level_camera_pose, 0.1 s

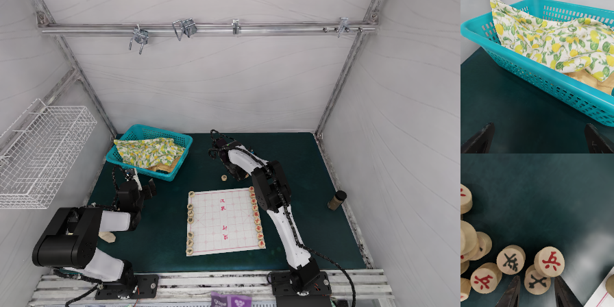R 50 851 579, 28 93 23, 63 0 -78, 35. L -391 793 496, -23 42 88, 97 -1 26, 93. Camera 872, 0 77 64, 100 0 0
R513713395528593523563500422035 L402698374477542588597499526093

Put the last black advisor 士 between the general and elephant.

R513713394528593523563500422020
